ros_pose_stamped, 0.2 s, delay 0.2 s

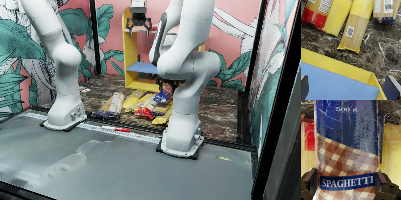R 303 -138 101, 14 6 -99, -6 -100 -7, 61. L 384 62 390, 2 1 -100, -32 95 0, 85. Camera -897 -459 598, 86 30 -41, 33 -94 0
right_pose: {position: {x: 0.3032, y: -0.1378, z: 0.1011}, orientation: {x: -0.997, y: 0.031, z: -0.069, w: 0.032}}
right_gripper: {position: 0.0605}
left_pose: {position: {x: 0.3837, y: 0.0623, z: 0.3900}, orientation: {x: -0.163, y: 0.986, z: 0.002, w: 0.012}}
left_gripper: {position: 0.0846}

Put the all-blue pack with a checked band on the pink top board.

right_pose: {position: {x: 0.3042, y: -0.1362, z: 0.1117}, orientation: {x: -0.996, y: 0.031, z: -0.071, w: 0.035}}
right_gripper: {position: 0.0207}
left_pose: {position: {x: 0.3830, y: 0.0625, z: 0.3887}, orientation: {x: -0.163, y: 0.986, z: 0.003, w: 0.012}}
left_gripper: {position: 0.0850}
